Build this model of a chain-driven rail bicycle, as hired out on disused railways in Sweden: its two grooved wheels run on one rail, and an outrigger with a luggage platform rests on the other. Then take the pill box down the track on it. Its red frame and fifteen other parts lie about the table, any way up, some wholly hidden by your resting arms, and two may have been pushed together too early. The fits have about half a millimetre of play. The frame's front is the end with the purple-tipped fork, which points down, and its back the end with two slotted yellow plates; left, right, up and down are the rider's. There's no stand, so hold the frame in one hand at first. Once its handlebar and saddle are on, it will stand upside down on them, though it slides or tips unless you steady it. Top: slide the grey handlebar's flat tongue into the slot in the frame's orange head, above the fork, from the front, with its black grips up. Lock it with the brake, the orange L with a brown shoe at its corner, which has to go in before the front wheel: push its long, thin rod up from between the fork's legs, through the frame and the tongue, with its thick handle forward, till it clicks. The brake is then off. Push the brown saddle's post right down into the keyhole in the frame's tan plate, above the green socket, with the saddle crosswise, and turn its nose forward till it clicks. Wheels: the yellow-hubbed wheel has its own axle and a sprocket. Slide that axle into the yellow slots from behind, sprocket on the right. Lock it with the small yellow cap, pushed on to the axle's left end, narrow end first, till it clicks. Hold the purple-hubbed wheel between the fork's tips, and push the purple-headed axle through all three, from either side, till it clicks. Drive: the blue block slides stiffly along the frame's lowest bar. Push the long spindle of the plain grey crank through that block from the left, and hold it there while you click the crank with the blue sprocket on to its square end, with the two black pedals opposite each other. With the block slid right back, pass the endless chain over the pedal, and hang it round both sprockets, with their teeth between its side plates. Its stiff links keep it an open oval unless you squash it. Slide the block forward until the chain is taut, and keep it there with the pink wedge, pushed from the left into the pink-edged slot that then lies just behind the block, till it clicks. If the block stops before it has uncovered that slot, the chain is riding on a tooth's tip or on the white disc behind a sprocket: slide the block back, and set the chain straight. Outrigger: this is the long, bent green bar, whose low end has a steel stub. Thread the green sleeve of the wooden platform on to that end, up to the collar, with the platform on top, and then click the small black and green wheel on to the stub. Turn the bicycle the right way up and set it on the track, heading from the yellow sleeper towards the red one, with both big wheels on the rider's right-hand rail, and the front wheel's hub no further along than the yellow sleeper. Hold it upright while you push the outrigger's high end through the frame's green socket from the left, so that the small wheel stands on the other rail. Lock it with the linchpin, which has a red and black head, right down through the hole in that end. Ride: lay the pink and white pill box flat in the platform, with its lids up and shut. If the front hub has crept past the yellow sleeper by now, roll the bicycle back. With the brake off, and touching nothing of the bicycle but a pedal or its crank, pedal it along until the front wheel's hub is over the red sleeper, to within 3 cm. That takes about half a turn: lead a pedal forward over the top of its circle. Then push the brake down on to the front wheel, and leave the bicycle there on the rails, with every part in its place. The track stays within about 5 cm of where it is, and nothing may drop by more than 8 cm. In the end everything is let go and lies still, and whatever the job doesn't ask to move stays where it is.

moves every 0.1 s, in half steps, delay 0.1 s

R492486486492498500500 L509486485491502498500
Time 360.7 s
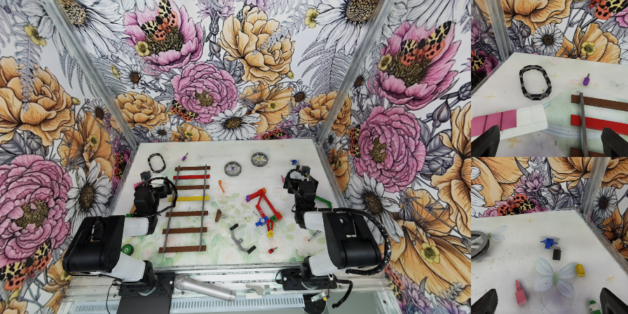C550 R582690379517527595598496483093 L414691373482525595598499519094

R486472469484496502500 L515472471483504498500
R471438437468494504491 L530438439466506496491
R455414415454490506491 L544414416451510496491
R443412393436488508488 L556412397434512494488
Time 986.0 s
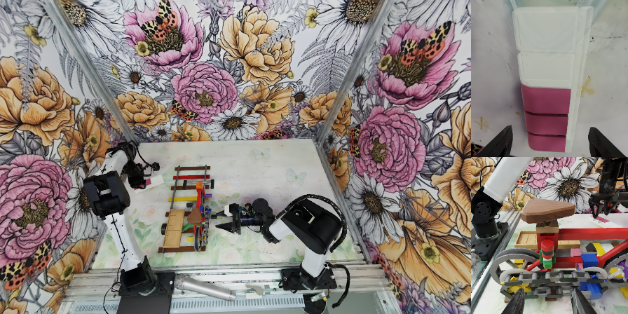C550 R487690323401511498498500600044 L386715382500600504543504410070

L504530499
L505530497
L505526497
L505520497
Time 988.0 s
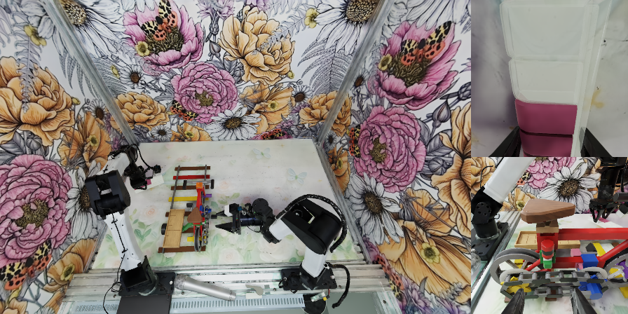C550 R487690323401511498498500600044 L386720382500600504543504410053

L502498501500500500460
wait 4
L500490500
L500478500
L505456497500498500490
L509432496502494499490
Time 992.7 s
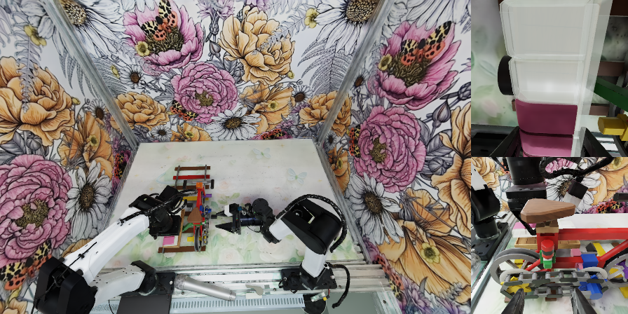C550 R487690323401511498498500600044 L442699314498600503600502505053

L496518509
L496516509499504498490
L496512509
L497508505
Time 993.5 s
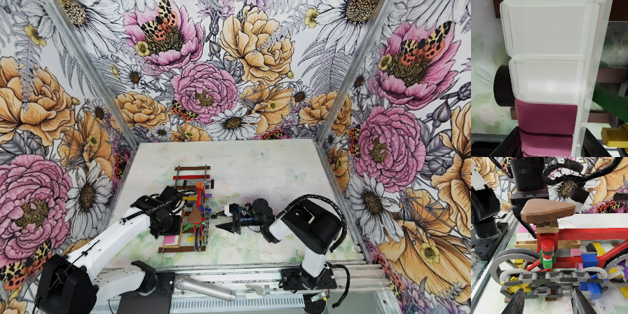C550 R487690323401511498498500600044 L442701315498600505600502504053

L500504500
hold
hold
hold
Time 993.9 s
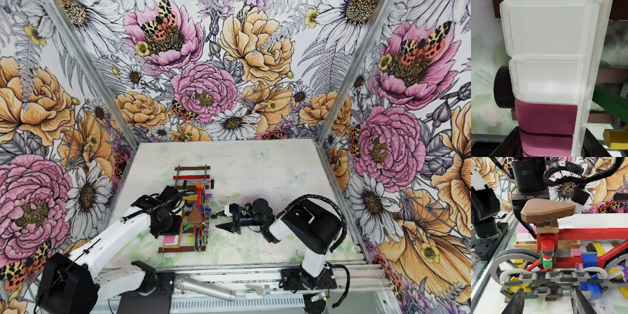C550 R487690323401511498498500600044 L442702315498600504600502503053

hold
hold
hold
L500504500
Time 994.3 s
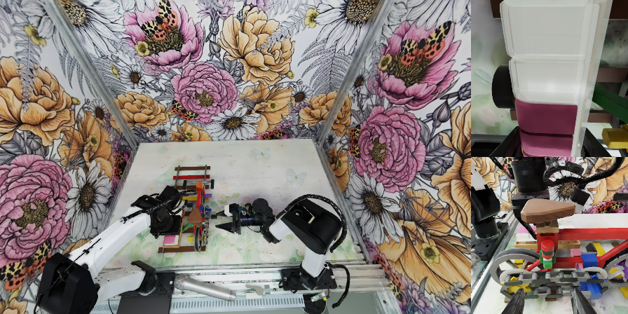C550 R487690323401511498498500600044 L442702315499600503600501503053

L500506500
L500512500496500501490
L500516500
L500514500
L500510500
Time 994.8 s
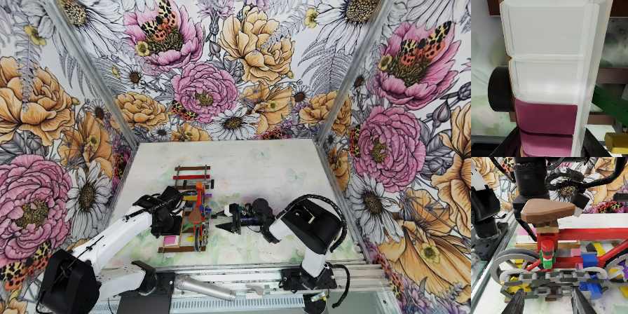C550 R487690323401511498498500600044 L442704315498600501600502503053

L501506502
L501504502
hold
hold
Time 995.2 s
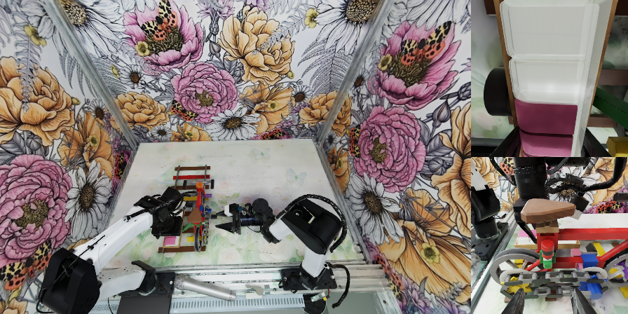C550 R487690323401511498498500600044 L442705315498600502600502503053

hold
hold
hold
R514502505 L500500500500500500516
R527506509 L500500500500500500516
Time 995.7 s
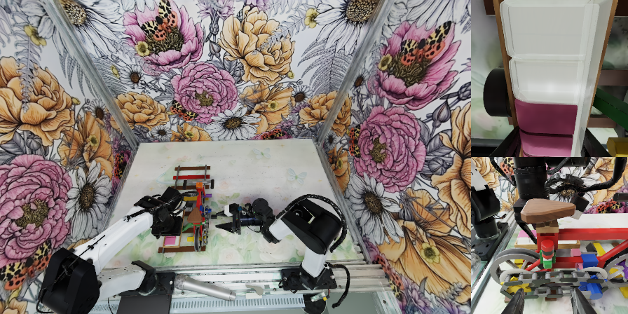C550 R487690323401511498498500600044 L442705315498600502600502503053

R535524530500498500492 L500500500500500500515
R539540548500496500492
R526566551500494500493 L500490500
R510578545500490500500 L500480500
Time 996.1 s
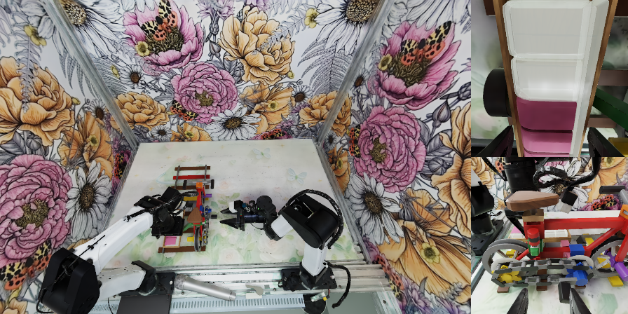C550 R492694329401511500500501600037 L442705315498600502600502503068

R502564522505490503500 L502458499
R502546508507492504500 L502436501
R504520499507494504500 L505418503
R502506499507496504500 L501414498
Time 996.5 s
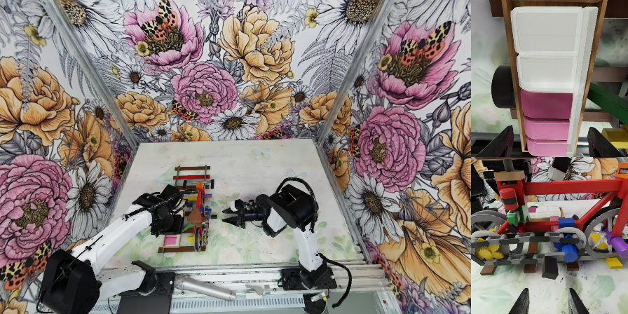C550 R492705333401512497498503600035 L442700316498600502600502503068

R502500501505496503500 L500410492
R503504503 L499408488
R504508501 L503406503502500501490
R504510501 L507406519505500503490
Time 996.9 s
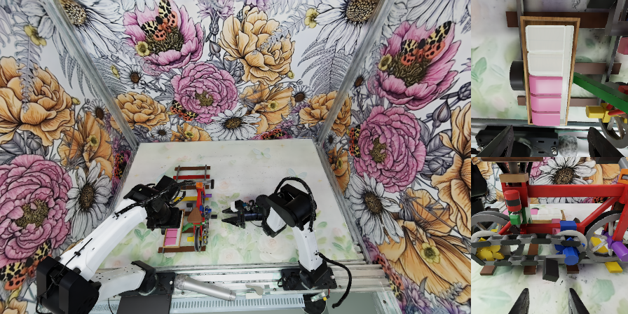C550 R492704333401510496496500600035 L443687318499600504600501503066

R504512501 L518418553509500504488
R504510501 L525432580516502504494
R502506501 L532442605522502505490
L535444619528502505493
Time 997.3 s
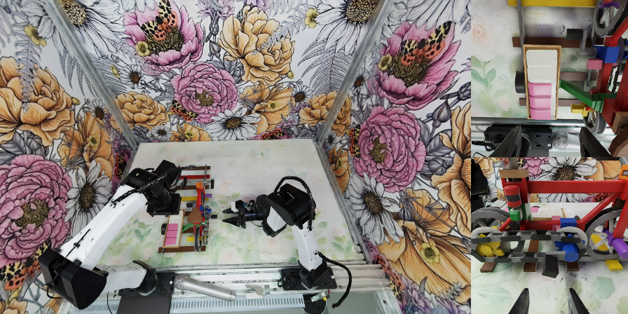C550 R493705333401511496496500600035 L446675327500600509600500503052

L543442635534502504489
L548440645538502503492
L551442650540502502489
L552442652542502502492
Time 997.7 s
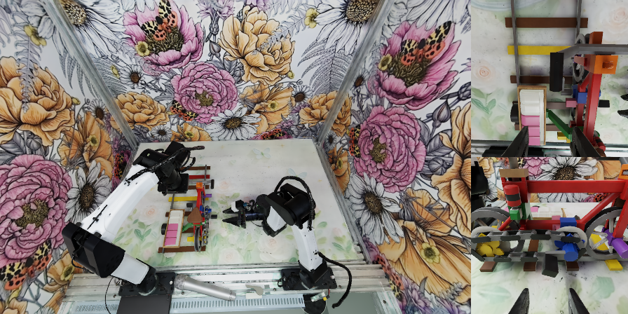C550 R493705334401511495495500600035 L453668347499598521600501502038

L554444653544502501489
L557446655544500501492
L553458649544500501495
L550472644542500502500
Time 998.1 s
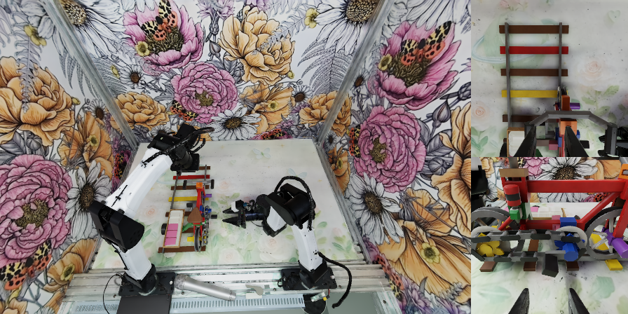C550 R493705334401511495495500600035 L461663371499593537600500502026

L535490611533500502500
L525496587527500499500
L514488554520498499500
L510474539520498499500
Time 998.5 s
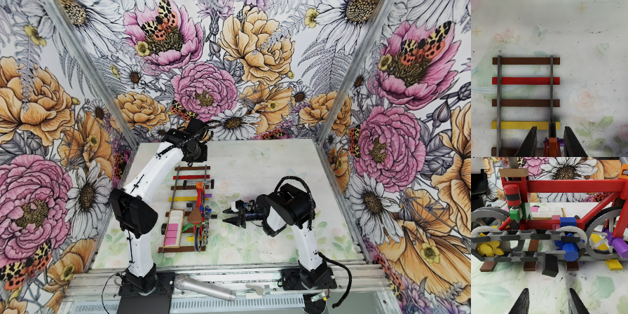C550 R493705334401511495495500600035 L466667385498589545600501502025

L509468527518500499500
L508468523516500498500
L507470521514500498500
L507470519514500498500
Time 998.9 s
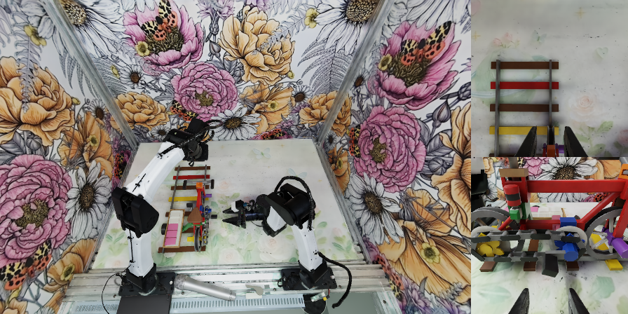C550 R493705334401511495495500600035 L466667387498588547600501502025

L506474517512498499500
L503486512508498500500
L502494506
hold
